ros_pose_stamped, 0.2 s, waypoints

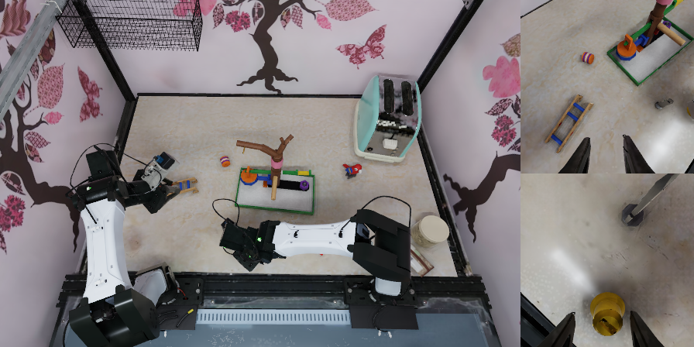R 108 72 31, 16 20 -97, 77 -64 -1, 51. L 239 278 198, 50 -50 -71, -71 -70 0, 31. Camera -120 42 918, 49 0 -87, 0 -100 0
right_pose: {position: {x: 0.1079, y: 0.0723, z: 0.0310}, orientation: {x: -0.899, y: -0.418, z: -0.117, w: 0.058}}
right_gripper: {position: 0.0514}
left_pose: {position: {x: 0.2389, y: 0.2778, z: 0.1984}, orientation: {x: 0.853, y: -0.357, z: 0.352, w: 0.146}}
left_gripper: {position: 0.0310}

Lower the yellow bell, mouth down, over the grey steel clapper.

right_pose: {position: {x: 0.1107, y: 0.0691, z: 0.0188}, orientation: {x: -0.901, y: -0.416, z: -0.115, w: 0.055}}
right_gripper: {position: 0.0524}
left_pose: {position: {x: 0.2390, y: 0.2778, z: 0.1984}, orientation: {x: 0.852, y: -0.358, z: 0.353, w: 0.145}}
left_gripper: {position: 0.0313}
